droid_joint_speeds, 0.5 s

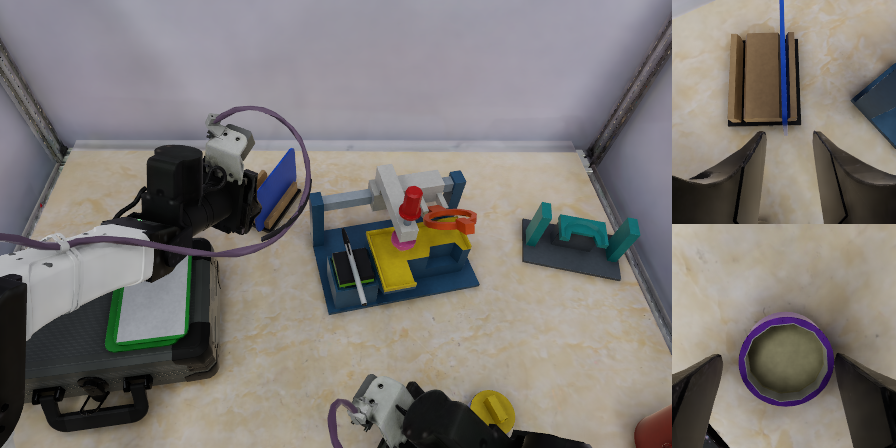R joints 58 67 22 -8 2 0, 137 -95 28, 33 50 -80, 84 -55 1, 81. L joints -16 109 69 14 9 5, 509 135 121, 79 -40 -45, -45 -89 0, 34. Camera 8 5 719, 61 -2 -79, -1 -100 2

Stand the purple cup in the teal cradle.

[0.01, -0.01, -0.01, 0.00, 0.00, 0.00, 0.06, 0.00, 0.00, 0.00, 0.00, 0.00, 0.00, 0.60]
